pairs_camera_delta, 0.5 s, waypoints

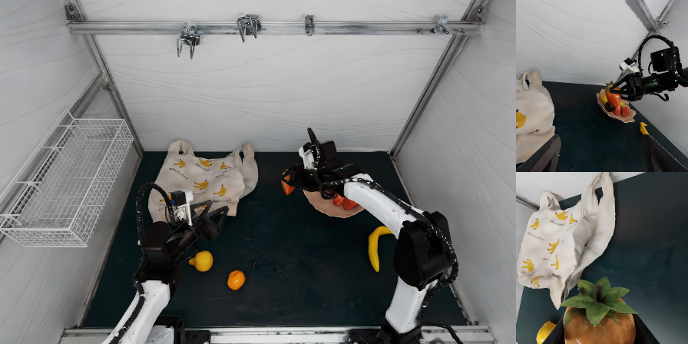R 109 26 913, -55 8 83, 82 23 52, 52. L -118 100 771, 64 -59 49, 67 13 -73, 78. Camera 902, 1 -65 -76

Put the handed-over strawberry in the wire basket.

R: position x=-140 y=+17 z=-87 rotation rx=-15.4 ry=-8.2 rz=+38.4 grip=-7 | L: position x=-1 y=+1 z=+0 rotation rx=-0.3 ry=-0.1 rz=+0.0 grip=-1
